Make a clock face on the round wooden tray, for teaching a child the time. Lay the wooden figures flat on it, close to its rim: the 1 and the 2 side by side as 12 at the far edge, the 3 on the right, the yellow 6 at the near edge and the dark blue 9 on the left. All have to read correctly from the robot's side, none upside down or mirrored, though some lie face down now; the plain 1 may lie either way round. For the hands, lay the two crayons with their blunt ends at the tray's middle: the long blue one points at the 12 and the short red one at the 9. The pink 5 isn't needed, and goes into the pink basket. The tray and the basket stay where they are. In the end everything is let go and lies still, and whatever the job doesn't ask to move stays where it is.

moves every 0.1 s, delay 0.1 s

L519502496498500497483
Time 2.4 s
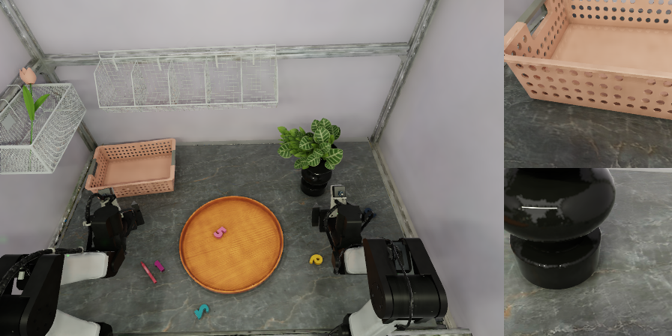C550 R559700380502540592600495500094 L392695376465538586594508534094

L538503491497501495483
L558504486491500487490
L563501483487498480500
L565501481481492476500
L566506477475488476500
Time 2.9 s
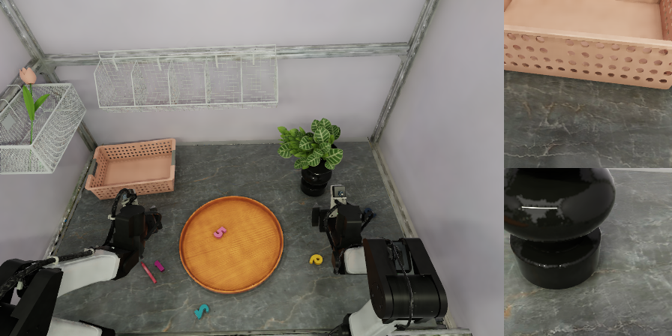C550 R559700380502540592600495500094 L413696373477549584596498527078

L568515470471485482500
L565522465468483488500
L561526461470481497500
L557522461474479503500
L554516464482479509500
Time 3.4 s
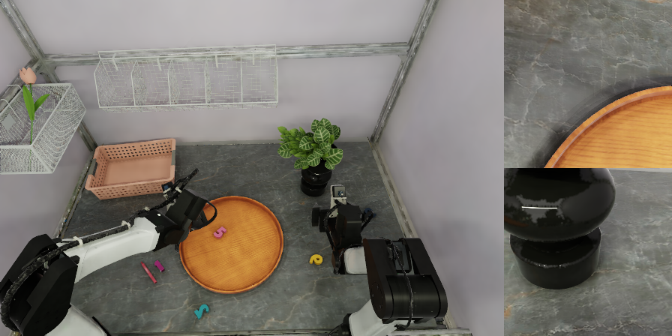C550 R559700380502540592600495500094 L449698368486576563592486537078

L550511467489480512500
L540507470494483513500
L532504474497486512500
L510499483499489510500
L493497491500492509500
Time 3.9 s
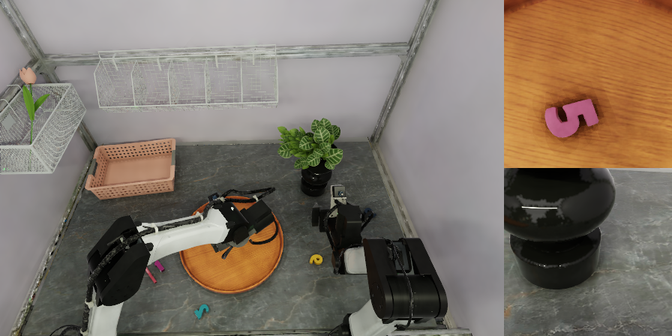C550 R559700380502540592600495500094 L478703359475583551587496550078

L482496495500494508500
L483496499501496508500
L487496501501497507500
L488496502502498506500
L491497502501499505500
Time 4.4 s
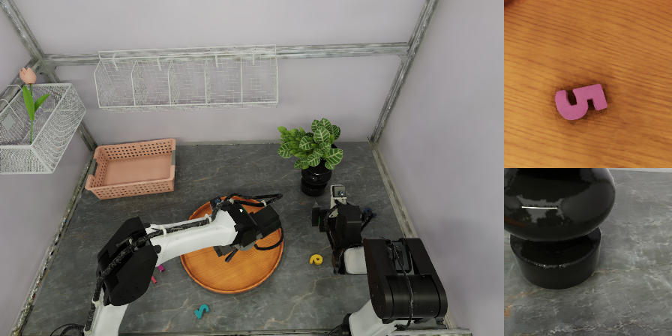C550 R559700380502540592600495500094 L477703356470582549584499554078

L493499501501499504500
L496500500
hold
hold
L502500500
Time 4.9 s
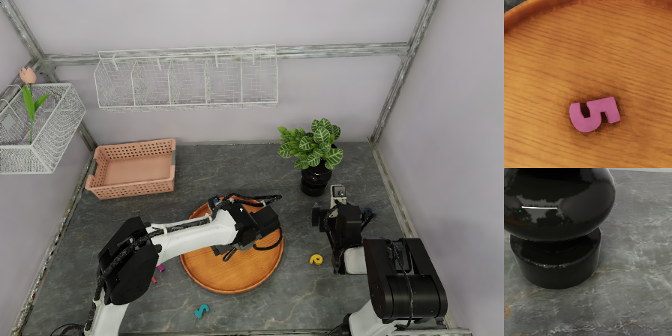C550 R559700380502540592600495500094 L475702356465580549584502555078

L502500500
L502500500
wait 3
L498510506
L494520512499501499500
L492527516
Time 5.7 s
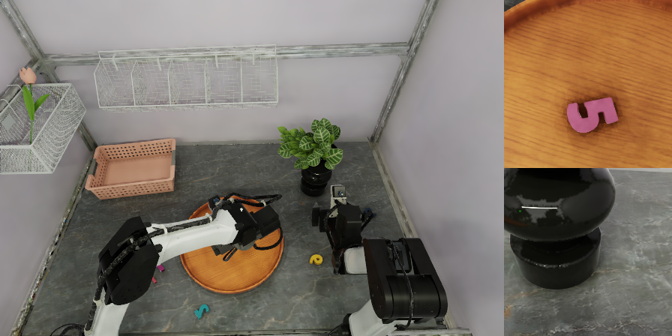C550 R559700380502540592600495500094 L475702357466580550583501555078

L489531516
L492529514499503500500
L495526512499504500500
L497522510499503499500
L497519509
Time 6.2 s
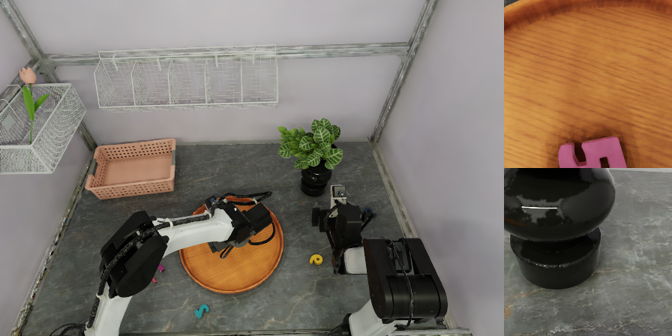C550 R559700380502540592600495500094 L471711363465580550583502555078

L496518507
L495517505
L496513502498502500500
L497510499498502500500
L499508498498502500500
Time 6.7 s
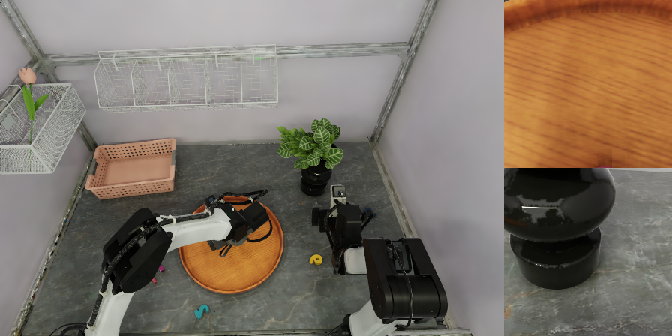C550 R559700380502540592600495500094 L470715367466579550583500555078

L498507497498502500500
L498507496497502501500
L497507496497502501500
L498505497
L499504498
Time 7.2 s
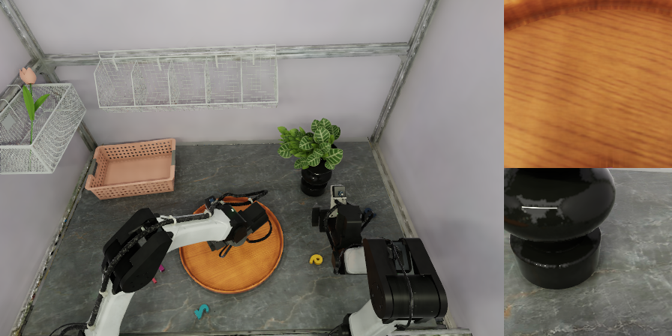C550 R559700380502540592600495500094 L470716366466580550584501554078

L500502499
hold
hold
hold
hold
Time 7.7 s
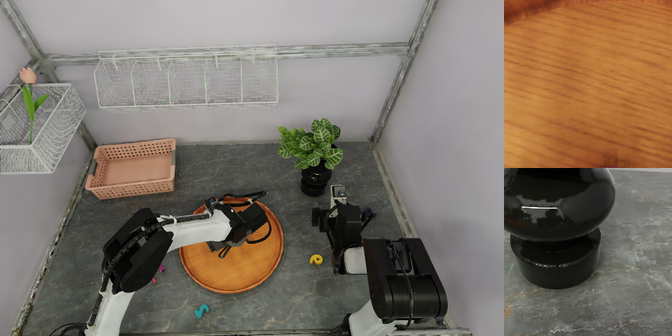C550 R559700380502540592600495500094 L470717366467581549585502553078

L500500500500500500460
L500500500500500500460
L500500500500500500477
L500500500500500500495
hold
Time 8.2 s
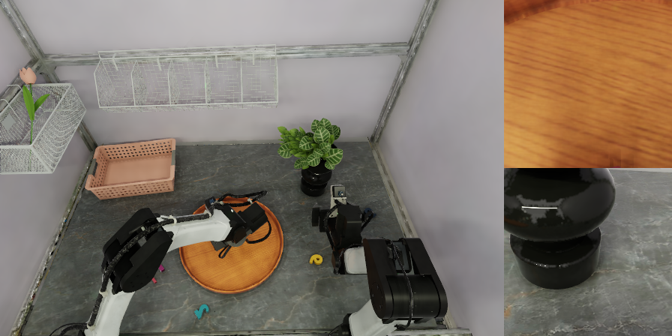C550 R559700380502540592600495500094 L470717366467581549585502553040

hold
L500500500500500500506
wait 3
L500483500
L500467500
L489447504498501500500
L479428510497503498500
L463424524491510495500
